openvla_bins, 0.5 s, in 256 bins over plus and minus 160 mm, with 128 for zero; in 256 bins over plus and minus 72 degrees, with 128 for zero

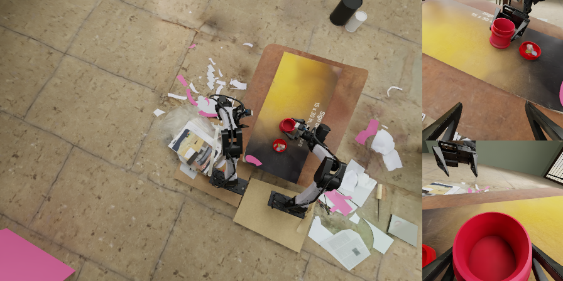R 477 -91 1228, -76 -53 38, 56 -83 -3, 90. L 216 -131 1210, 86 11 50, -1 98 -20, 91. Camera 1239, 0 -20 -98

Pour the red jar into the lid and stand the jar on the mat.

155 147 114 128 130 136 255 128 128 128 128 128 128 255
